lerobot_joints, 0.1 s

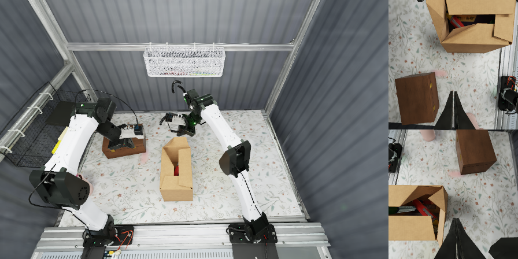R joints 29 136 149 -86 -32 -61, 396 13 205, -4 59 -81, 100 7 0, 0. L joints -6 97 104 -91 23 81, 307 213 243, 5 -40 -91, -100 -6 -3, 0. Camera -128 -49 877, 64 -1 -77, -2 -100 0
{"right_j1.pos": 29.3, "right_j2.pos": 136.3, "right_j3.pos": 148.6, "right_j4.pos": -85.6, "right_j5.pos": -32.0, "right_j6.pos": -60.6, "right_grip.pos": 0, "left_j1.pos": -6.5, "left_j2.pos": 97.1, "left_j3.pos": 104.3, "left_j4.pos": -91.3, "left_j5.pos": 23.1, "left_j6.pos": 80.9, "left_grip.pos": 0}

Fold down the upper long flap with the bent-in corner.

{"right_j1.pos": 31.3, "right_j2.pos": 136.8, "right_j3.pos": 150.0, "right_j4.pos": -88.1, "right_j5.pos": -26.0, "right_j6.pos": -58.2, "right_grip.pos": 0, "left_j1.pos": -6.5, "left_j2.pos": 97.1, "left_j3.pos": 104.3, "left_j4.pos": -91.3, "left_j5.pos": 23.1, "left_j6.pos": 80.9, "left_grip.pos": 0}
